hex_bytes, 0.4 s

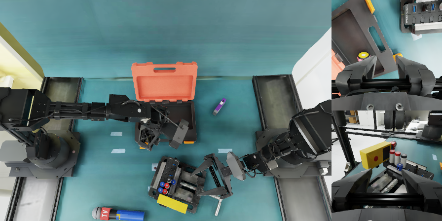R 95 767 74, -94 11 -33, -33 1 94, 59. L -39 734 245, 13 99 3, -42 9 -90, 40. Camera 873, -2 91 42, 100 2 0

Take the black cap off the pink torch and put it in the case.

8008008008008008003935DB6558F587282384B787
